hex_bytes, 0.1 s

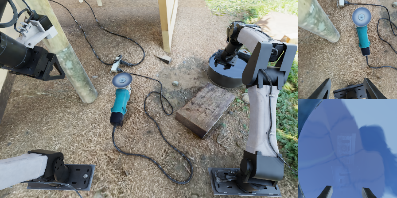R 389 536 632, 4 97 26, 87 9 -48, 36. L -273 266 300, 13 89 43, 96 0 -28, 56. Camera 600, -1 79 61, 100 2 0

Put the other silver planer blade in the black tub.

8067FA8128078067F3D4E800800800800800800648
